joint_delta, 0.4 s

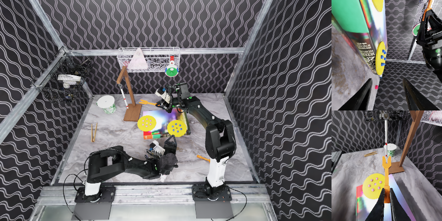R joints 20 108 90 -21 -47 -31, 430 -22 234, 26 87 -43, 96 -29 0, 12. L joints -76 116 55 45 -59 -104, 250 -107 127, 95 -26 -14, 14 -4 99, 60. Camera -126 -70 867, 63 0 -78, -1 -100 -1

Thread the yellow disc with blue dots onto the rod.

R500500500500500500488 L523555535530517512499
